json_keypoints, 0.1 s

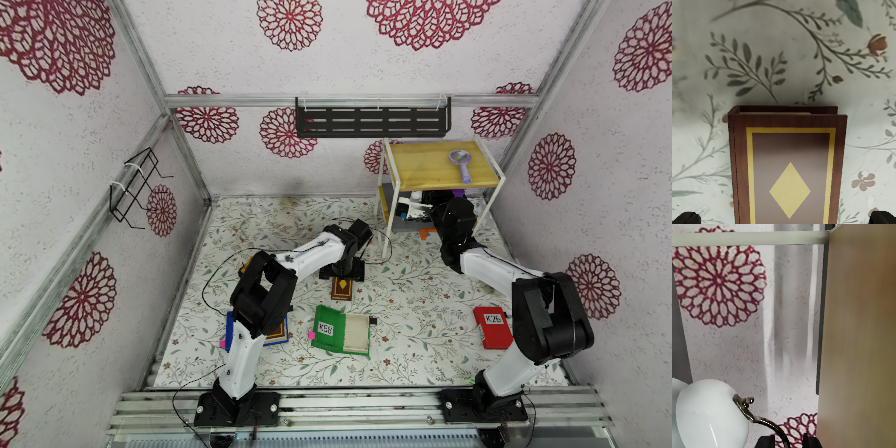R 509 -211 284, 99 13 -1, 1 0 100, 17. L 343 37 62, 16 -3 -99, -9 -100 1, 80. Camera -122 64 880, 64 -1 -77, -2 -100 0
{"right": {"points": [389.8, -227.6, 284.7, 508.5, -211.5, 265.2, 508.9, -211.4, 301.9]}, "left": {"points": [324.4, 40.0, 180.4, 338.9, -13.0, 62.6, 347.8, 86.8, 61.3]}}

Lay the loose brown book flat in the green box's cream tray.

{"right": {"points": [389.8, -227.4, 284.8, 508.5, -211.5, 265.6, 508.9, -211.4, 301.6]}, "left": {"points": [322.0, 39.7, 171.1, 337.7, -13.0, 53.2, 347.2, 86.8, 52.5]}}
